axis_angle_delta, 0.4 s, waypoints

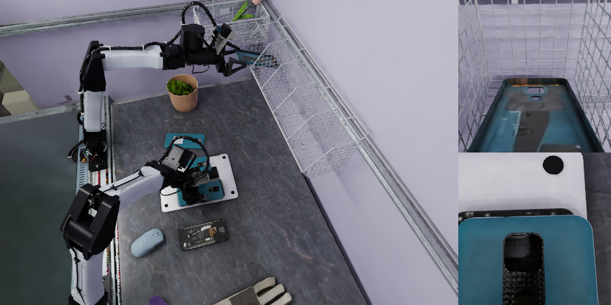R 383 -8 32, 57 -2 -82, -6 -100 -1, 76. L 609 337 311, 98 -2 -21, -1 -100 1, 93. Camera 352 -465 929, 15 55 -82, 97 -26 0

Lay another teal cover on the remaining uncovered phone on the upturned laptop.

right position: 0.6 0.5 0.2; rotation: 0.21 -0.78 -0.58 1.3; gripper: 6.2
left position: 0.0 0.2 0.1; rotation: -0.88 -0.38 0.28 0.4; gripper: 9.3
